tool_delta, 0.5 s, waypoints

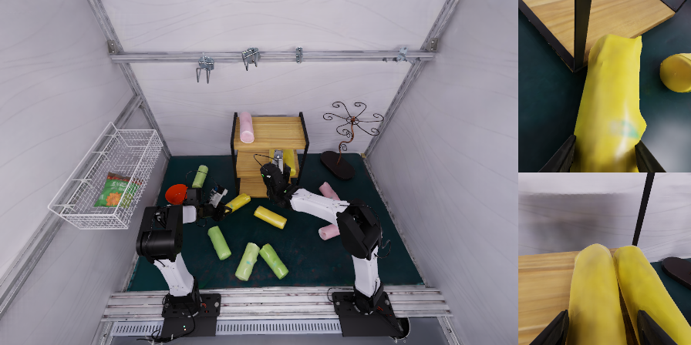R 75 668 620, 13 25 96, 99 2 -14, 62. L -156 849 514, 65 60 47, 70 -24 -68, 44. Camera 892, -1 76 65, 100 1 0

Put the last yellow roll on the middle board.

R454498406531493486514 L589563425525506497456
